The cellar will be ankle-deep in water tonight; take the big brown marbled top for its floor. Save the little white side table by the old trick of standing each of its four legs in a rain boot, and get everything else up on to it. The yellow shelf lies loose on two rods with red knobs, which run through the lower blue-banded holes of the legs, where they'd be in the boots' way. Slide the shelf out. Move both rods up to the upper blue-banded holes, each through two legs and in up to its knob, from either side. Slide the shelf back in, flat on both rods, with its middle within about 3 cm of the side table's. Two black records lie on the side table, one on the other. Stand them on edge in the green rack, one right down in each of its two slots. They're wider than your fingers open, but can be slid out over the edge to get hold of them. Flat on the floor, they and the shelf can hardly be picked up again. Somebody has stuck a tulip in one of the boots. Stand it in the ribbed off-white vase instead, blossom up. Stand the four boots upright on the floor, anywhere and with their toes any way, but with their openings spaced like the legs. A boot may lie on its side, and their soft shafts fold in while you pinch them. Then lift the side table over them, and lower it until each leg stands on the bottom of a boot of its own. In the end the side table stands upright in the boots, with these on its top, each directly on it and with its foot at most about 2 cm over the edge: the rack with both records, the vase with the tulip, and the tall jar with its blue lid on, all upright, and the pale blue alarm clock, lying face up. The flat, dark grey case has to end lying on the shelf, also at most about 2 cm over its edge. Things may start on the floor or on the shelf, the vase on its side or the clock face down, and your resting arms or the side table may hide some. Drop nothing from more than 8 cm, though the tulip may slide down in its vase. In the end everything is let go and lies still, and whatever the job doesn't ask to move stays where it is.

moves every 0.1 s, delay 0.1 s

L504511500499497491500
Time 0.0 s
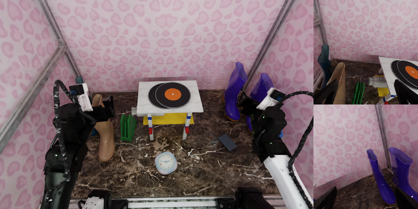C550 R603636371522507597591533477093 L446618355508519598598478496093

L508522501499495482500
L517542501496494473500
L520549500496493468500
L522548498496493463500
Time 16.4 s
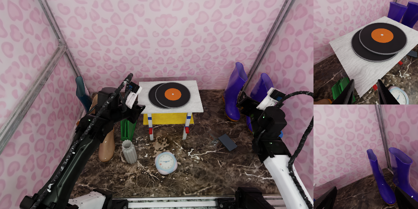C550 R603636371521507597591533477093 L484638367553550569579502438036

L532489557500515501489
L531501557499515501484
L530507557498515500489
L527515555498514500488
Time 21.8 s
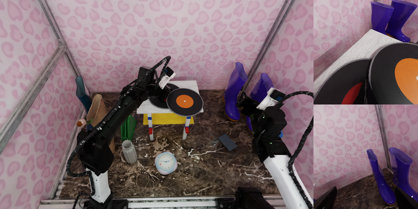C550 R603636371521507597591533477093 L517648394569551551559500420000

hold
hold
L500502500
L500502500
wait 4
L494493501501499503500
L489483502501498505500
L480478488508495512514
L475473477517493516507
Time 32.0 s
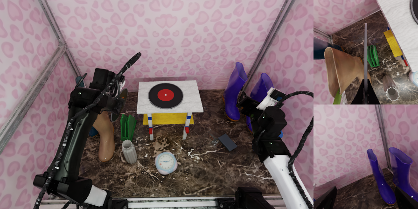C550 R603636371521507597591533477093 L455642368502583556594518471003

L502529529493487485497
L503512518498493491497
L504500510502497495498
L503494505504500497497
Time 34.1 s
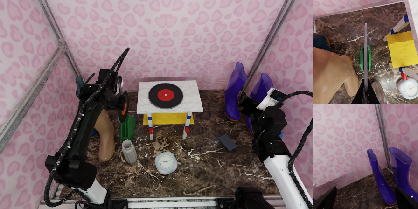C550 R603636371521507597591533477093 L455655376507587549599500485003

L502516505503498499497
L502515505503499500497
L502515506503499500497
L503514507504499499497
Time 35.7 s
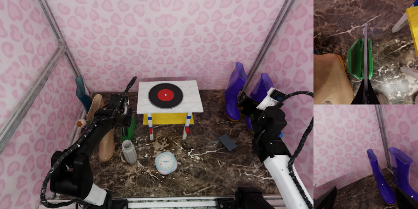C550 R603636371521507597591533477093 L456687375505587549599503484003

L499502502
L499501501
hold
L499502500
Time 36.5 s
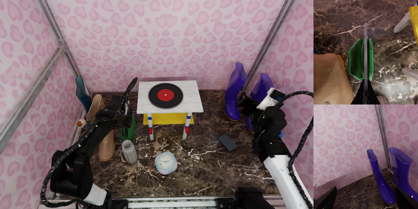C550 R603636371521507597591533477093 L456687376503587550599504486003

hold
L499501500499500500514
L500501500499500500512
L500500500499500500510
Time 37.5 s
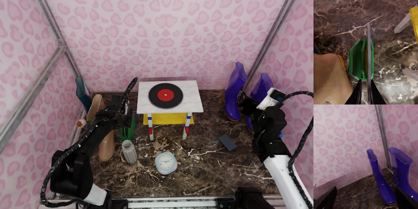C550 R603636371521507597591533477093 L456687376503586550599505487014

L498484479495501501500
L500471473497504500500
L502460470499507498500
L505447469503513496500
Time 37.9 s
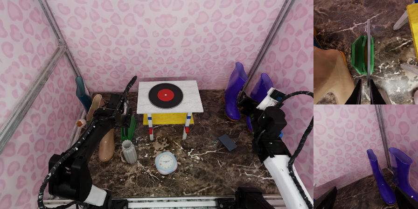C550 R603636371521507597591533477093 L455682372503588548599505486014

L508441468504518494500
L513436471507523492495
L516433475510525491495
L528438488514530490495
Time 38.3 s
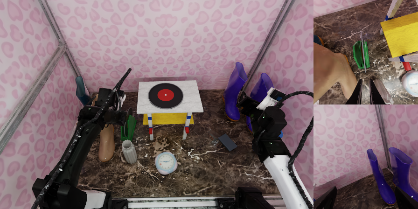C550 R603636371521507597591533477093 L457661365515582556596501473012

L540442500517533489500
L548455518517533489500
L551465533516530490500
L549484550512523492500
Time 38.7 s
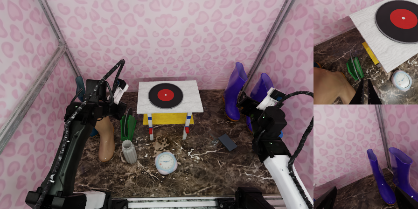C550 R603636371521507597591533477093 L466642366538569562586499448007

L546496559509517494500
L543503562508513495500
L541503563508512496500
L539502561508511496494
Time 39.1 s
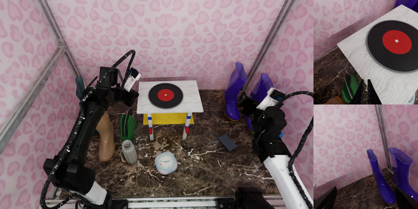C550 R603636371521507597591533477093 L478643384550564558577498436007

L538502559507510496494
L532502548506508496500
L526502538505507497500
L517500521504506498500
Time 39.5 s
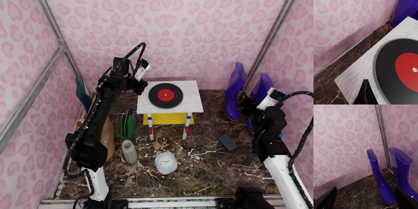C550 R603636371521507597591533477093 L488645403555561558573499432000

L511498511504505498500
L508500503502505499500
L508500502502504499500
L507500502502504499500
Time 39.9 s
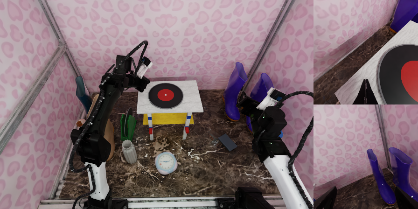C550 R603636371521507597591533477093 L489644406556559558572500431000

L507502501501504499500
L507503502501504499500
L505503502
L503502502
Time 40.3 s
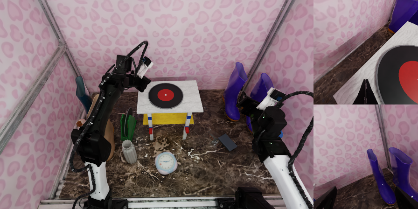C550 R603636371521507597591533477093 L491644406558558557570500429000

hold
hold
hold
hold
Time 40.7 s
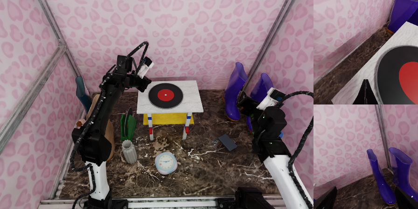C550 R603636371521507597591533477093 L491644407559558557569501428000

hold
L501504500501499500500
L502507501
L502511499
L500506497
L498502497
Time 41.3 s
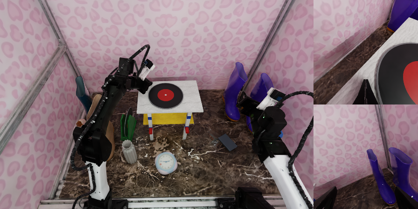C550 R603636371521507597591533477093 L493649408559558556569500427000

L497503495
L499503492
L501504489498498501500
L505504487497497501500
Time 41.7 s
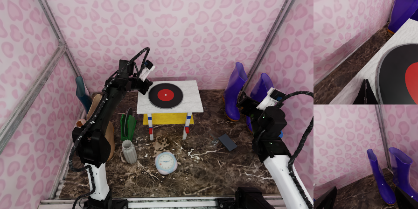C550 R603636371521507597591533477093 L493649408560555558568502427000

L507504484496497501500
L509504481496497501500
L509504480496497501500
L510504480496497501500
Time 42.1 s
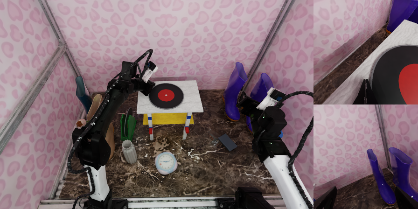C550 R603636371521507597591533477093 L497649406560555558568503427000

L511504479495497501500
L511504479495497501500
L510504479495497501500
L509504479496497501500
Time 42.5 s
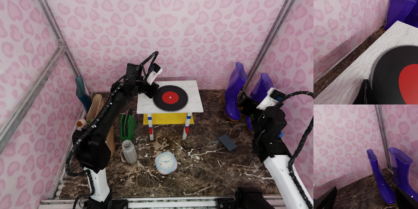C550 R603636371521507597591533477093 L502649402560555558568503427000

L509504479496497501500
L509504479496497501500
L510504479496497501500
L510504479496497501500
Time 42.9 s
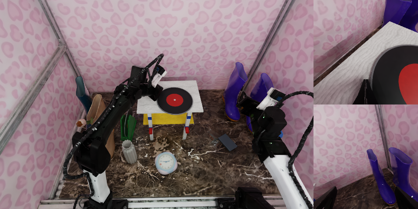C550 R603636371521507597591533477093 L507649398560555558568502427000

L509505479496498501500
L504505483496498501500
L499505487496498501500
L495505491496497502500
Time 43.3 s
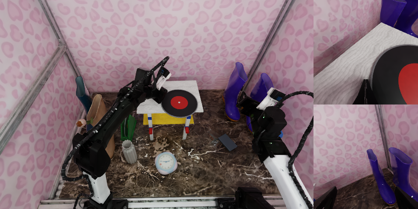C550 R603636371521507597591533477093 L511649394561555558568502426000

L494505491496497502500
L494504491496497502500
L494505491496498502500
L495505492496498502500
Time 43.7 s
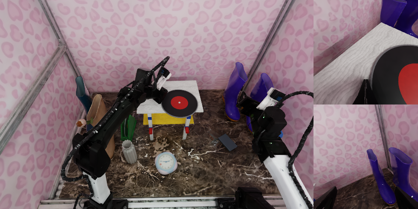C550 R603636371521507597591533477093 L511649394560555558568502427000

L495505493497499502500
L497504496497499501500
L498504498
L499504499
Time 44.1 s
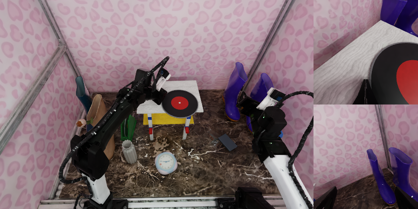C550 R603636371521507597591533477093 L510649392559556557569501428000

L499504499
L499504499
L499504499
L499504500
L499504500
L499504500
L499504500
L499503500
L499503500
L499502500
L500502500
L500502500
hold
L500502500
L500502500
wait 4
L494492500501499503500
L488483501501498506500
L481478486508496512514
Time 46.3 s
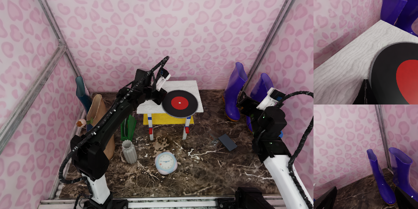C550 R603636371521507597591533477093 L509649391558558556569500428000

L477473474517495517507
L472470459525494521506
L471467447527495523500
L471463448530494523506
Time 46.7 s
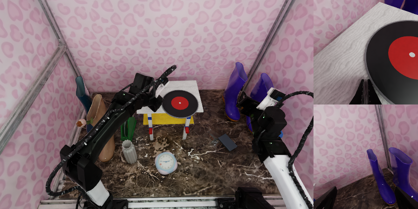C550 R603636371521507597591533477093 L503649378545566561569517430006

L471459453532493523506
L478457460535492522508
L484456465536491521506
L495460474537490520508
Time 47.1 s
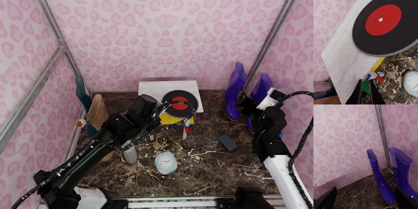C550 R603636371521507597591533477093 L497646357527561574558551436015

L503463481537490519506
L515467489537490518508
L524468494537491515506
L533473501535491513508
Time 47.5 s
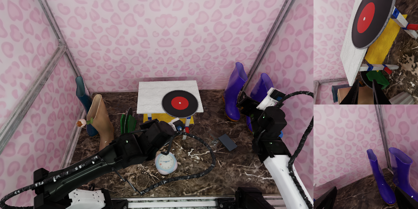C550 R603636371521507597591533477093 L501645346513545588535581453025

L539480505532492511505
L537480508527493506506
L533478508524494502500
L528474508521494498500
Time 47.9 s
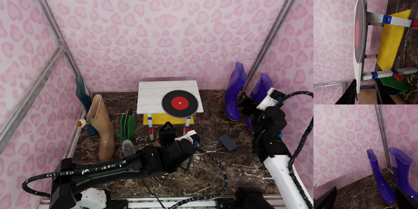C550 R603636371521507597591533477093 L513650345504525597510596475033

L526474508520495496500
L524476506517495495505
L521477505516496495500
L519482504513497495500
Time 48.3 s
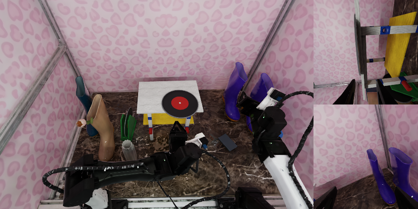C550 R603636371521507597591533477093 L521653348501512599497599488037

L517488503511497495500
L511485501509498492500
L506480500507498489500
L501475499506498486500
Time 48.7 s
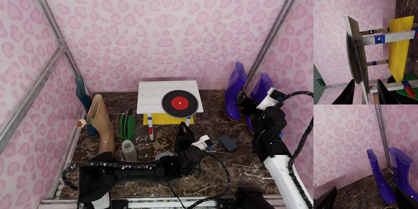C550 R603636371521507597591533477093 L526656349499505600487599495038

L500475499505498485500
L500477499505499485500
L501479499504499486500
L501480499504499486500
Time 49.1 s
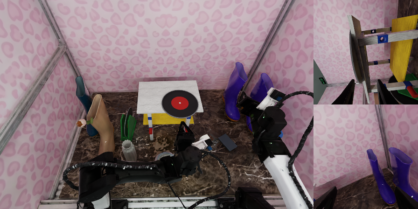C550 R603636371521507597591533477093 L526654349499503600488599497038

L501483499503500488500
L501485500503500489500
L501488501502500492500
L500492500501500494500
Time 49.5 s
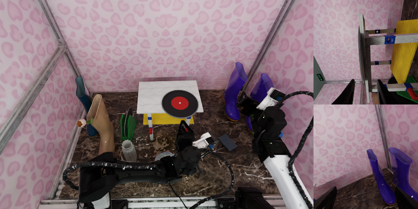C550 R603636371521507597591533477093 L526651348498501600496600499038

L500496500501500497500
hold
hold
L500502500
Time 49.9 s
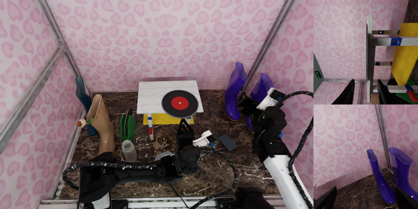C550 R603636371521507597591533477093 L526649348498500600501600500038

L500503500
L500503500
L500503500
L500503500
L500503500
L500503500
L500503500
L501503508499501501500
L503503516500502501500
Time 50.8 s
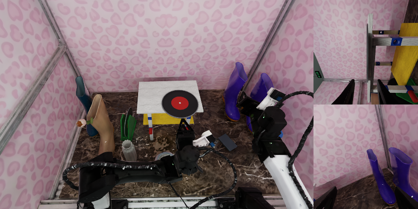C550 R603636371521507597591533477093 L526649348498500600500600500038

L503502522
L503501527
L503498526500501499500
L503495524
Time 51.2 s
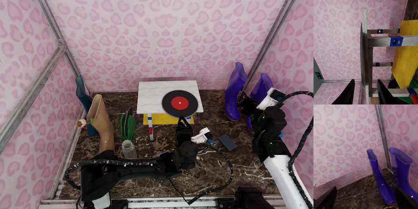C550 R603636371521507597591533477093 L525651354497500600498600500038

L504493516
L504495510
L505496505500501498471
L505496504500501498471
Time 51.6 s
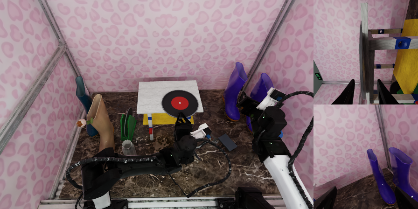C550 R603636371521507597591533477093 L525651358497500600497600500032

L505496504500501497485
L504498504
L503499504
L501499503
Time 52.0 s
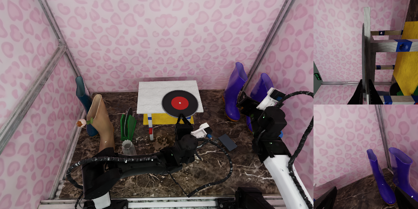C550 R603636371521507597591533477093 L526650358498501600499600499010

L500498502501500499490
L500498501501500500490
hold
hold
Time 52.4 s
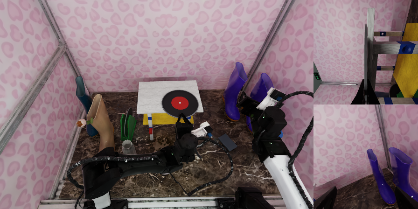C550 R603636371521507597591533477093 L526649359498500600500600500003

hold
hold
hold
hold
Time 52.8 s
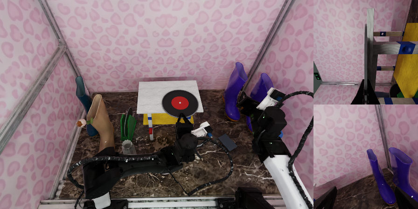C550 R603636371521507597591533477093 L526649359498500600500600500003

hold
hold
hold
hold
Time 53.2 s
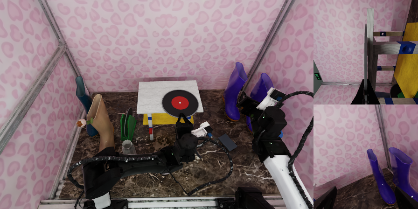C550 R603636371521507597591533477093 L526649359498500600499600500003

L497494494498499501498
L495487488497498503498
L486478482495497501498
L477468478494495499497
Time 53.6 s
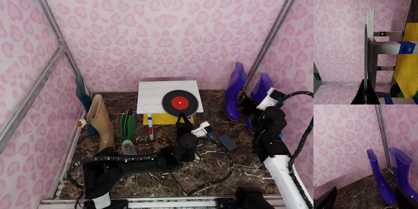C550 R603636371521507597591533477093 L526649359498501600499600499003

L471463476494494495498
L467459477496493491497
L466461479496493490498
L465465480497493491497
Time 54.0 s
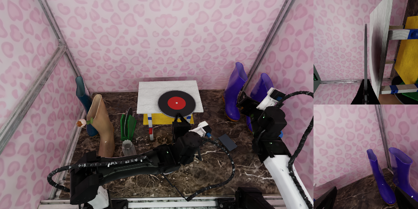C550 R603636371521507597591533477093 L521641353496507600501600493003

L466468482497493490497
L465470483497493490497
L464472485497493489498
L462473486497492488497
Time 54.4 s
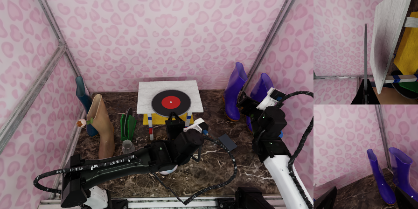C550 R603636371521507597591533477093 L515634349494513599509599488003

L461475486497492488498
L461475486496493487498
L456478489494492483498
L451481491492491480497
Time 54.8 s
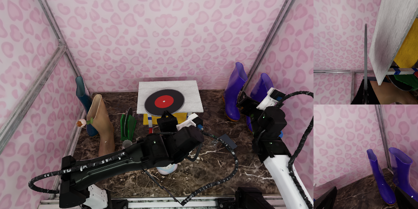C550 R603636371521507597591533477093 L508629347490519598520596483003

L446485496489490474498
L441488500487488471498
L438491503485488468498
L440493504485488466498
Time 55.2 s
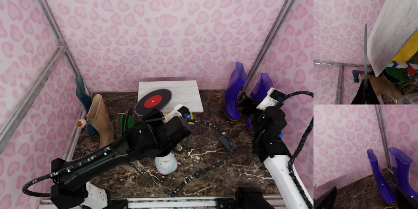C550 R603636371521507597591533477093 L495627348487534593544586474003

L442497505484489465498
L446499506484490465498
L452503508483491465498
L457505509483492465498
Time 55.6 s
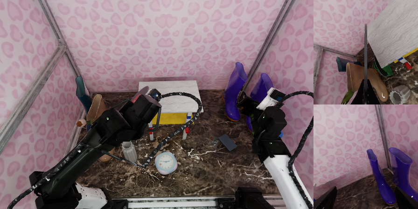C550 R603636371521507597591533477093 L475628354487553584573562471003

L463511513483492466498
L468515516483493467498
L475523522483493470498
L482530529482492472498
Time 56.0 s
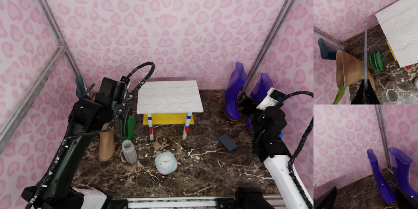C550 R603636371521507597591533477093 L458633361494570571592531477003

L491538533482494477497
L495539533483494481498
L499529526488496487498
L500518521492496491497
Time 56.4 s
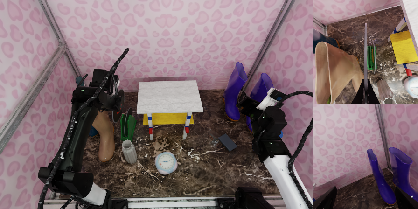C550 R603636371521507597591533477093 L451649373503585553598507483003

L502503510498498495498
L502493503501498497497
L501488498503499498498
L500488498503499498498
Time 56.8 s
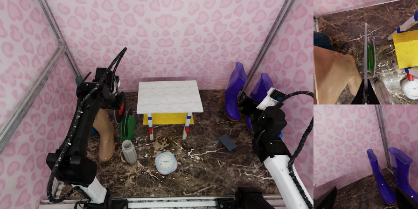C550 R603636371521507597591533477093 L451655378506588547599502485003

L500487498503499499498
L500488498503499499498
L500488498503499499497
L499492497
